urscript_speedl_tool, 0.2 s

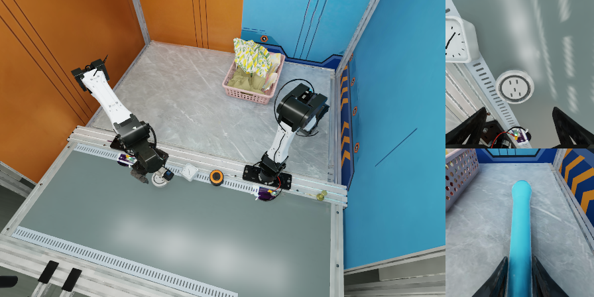R 390 856 747, 21 55 81, 97 0 -25, 35. L -269 815 414, 4 100 -5, -56 -2 -83, 91. Camera 888, 0 84 54, 100 0 0

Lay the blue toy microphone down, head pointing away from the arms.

speedl(in_tool([-0.018, -0.011, 0.000, 0.04, -0.03, 0.01]), a=5) # right
rq_move(60) # right
speedl(in_tool([0.000, 0.000, 0.000, 0.00, 0.00, 0.00]), a=5) # left
rq_move(1) # left
